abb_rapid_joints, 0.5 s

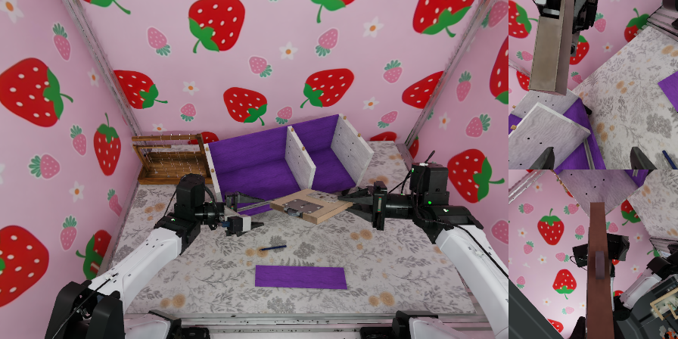R joints -1 64 53 -28 -76 87, 251 -143 294, 20 97 -16, -60 0 -80, 15. L joints -19 74 43 6 64 67, 260 60 239, 10 -98 -18, -72 5 -69, 58. Camera -94 55 836, 64 2 -77, 0 -100 -3
T_ROB_R: MoveAbsJ [-0.7,64.3,53.3,-28.0,-75.8,87.2], vmax, fine, tool0;
T_ROB_R: g_MoveTo 14.8;
T_ROB_L: MoveAbsJ [-18.6,73.8,43.3,6.3,63.7,66.7], vmax, fine, tool0;
T_ROB_L: g_MoveTo 58.3;

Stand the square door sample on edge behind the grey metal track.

T_ROB_R: MoveAbsJ [-0.8,64.8,53.3,-28.7,-75.4,87.0], vmax, fine, tool0;
T_ROB_R: g_MoveTo 0.0;
T_ROB_L: MoveAbsJ [-16.9,74.1,41.7,25.0,71.7,58.6], vmax, fine, tool0;
T_ROB_L: g_MoveTo 59.2;
